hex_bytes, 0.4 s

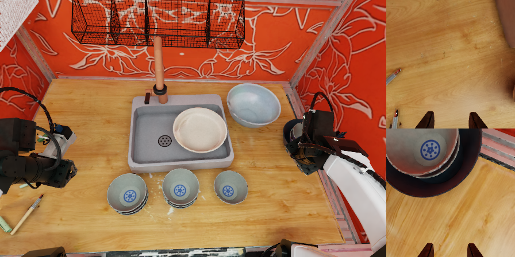R 385 591 304, 32 87 37, 50 18 -85, 32. L -314 572 229, 9 92 38, 98 0 -21, 34. Camera 717, 5 83 56, 100 -7 0

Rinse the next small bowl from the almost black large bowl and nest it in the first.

9F97A58CA6C58A8A6FA53800800800800800800A26
